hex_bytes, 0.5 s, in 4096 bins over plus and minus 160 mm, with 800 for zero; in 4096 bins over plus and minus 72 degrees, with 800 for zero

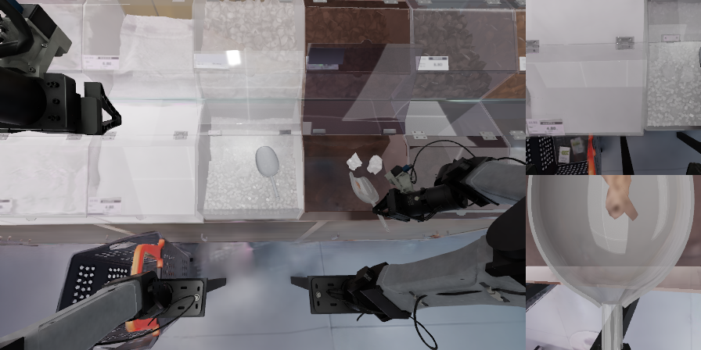R 344 569 160, -37 92 8, 91 38 -14, 12. L -278 256 221, -1 88 48, 100 2 0, 92. Camera 671, 2 90 43, 100 -2 0

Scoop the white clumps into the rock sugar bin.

80080580B8027FF806FFF800800800800800800000
